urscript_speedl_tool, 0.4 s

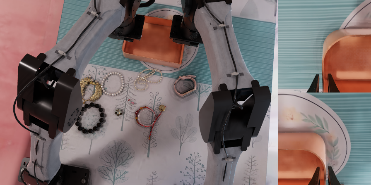R 136 712 261, 0 100 0, 98 0 -19, 15. L -40 705 275, 0 100 4, 98 1 -19, 16. Camera 751, 0 99 15, 100 0 0

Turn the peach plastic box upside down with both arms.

speedl(in_tool([0.003, -0.003, -0.001, 0.00, 0.00, 0.00]), a=5) # right
rq_move(211) # right
speedl(in_tool([0.036, 0.008, -0.003, 0.01, -0.18, 0.02]), a=5) # left
rq_move(210) # left
